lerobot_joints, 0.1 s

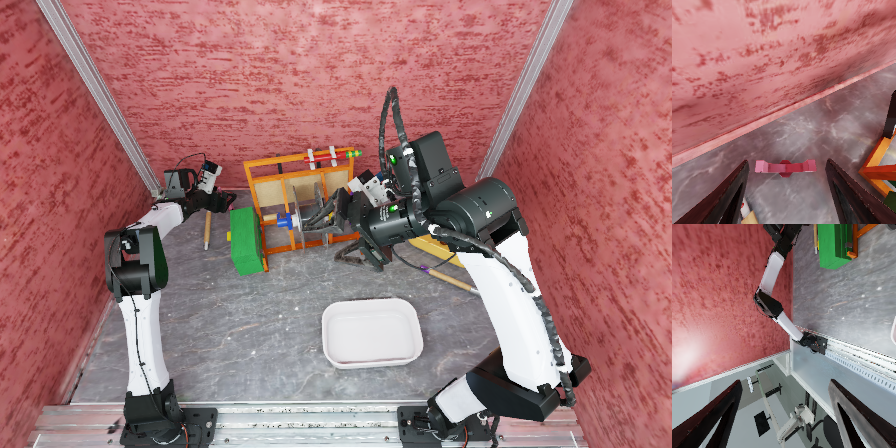R joints 33 86 129 -86 -42 56, 181 -49 456, 9 85 -53, -3 -53 -85, 87. L joints 6 139 110 -6 29 19, 648 297 92, 75 -41 -52, -47 -88 1, 77. Camera -131 -60 883, 63 -1 -77, -1 -100 0
{"right_j1.pos": 32.9, "right_j2.pos": 86.3, "right_j3.pos": 128.6, "right_j4.pos": -85.8, "right_j5.pos": -41.6, "right_j6.pos": 56.3, "right_grip.pos": 94, "left_j1.pos": 6.2, "left_j2.pos": 139.4, "left_j3.pos": 109.9, "left_j4.pos": -6.2, "left_j5.pos": 29.5, "left_j6.pos": 19.1, "left_grip.pos": 83}

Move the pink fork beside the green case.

{"right_j1.pos": 32.9, "right_j2.pos": 86.3, "right_j3.pos": 128.6, "right_j4.pos": -85.8, "right_j5.pos": -41.6, "right_j6.pos": 56.3, "right_grip.pos": 95, "left_j1.pos": 6.1, "left_j2.pos": 139.6, "left_j3.pos": 110.4, "left_j4.pos": -5.7, "left_j5.pos": 29.1, "left_j6.pos": 18.7, "left_grip.pos": 82}
